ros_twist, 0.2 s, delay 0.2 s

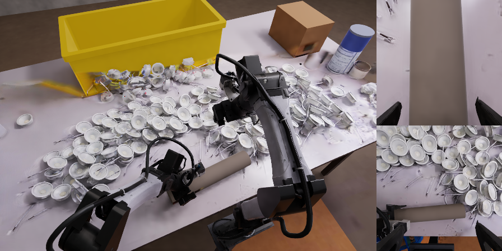R 276 -277 313, 45 2 -89, -1 -100 -2, 92. L 207 -100 47, 3 -51 -86, -100 -6 0, 92. Camera -107 31 874, 56 -24 -79, -39 -92 0

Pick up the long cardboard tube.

right_twist: {linear: {x: 0.000, y: 0.000, z: 0.000}, angular: {x: 0.00, y: 0.00, z: 0.00}}
right_gripper: {position: 0.092}
left_twist: {linear: {x: -0.002, y: -0.006, z: -0.022}, angular: {x: 0.02, y: 0.00, z: 0.00}}
left_gripper: {position: 0.092}
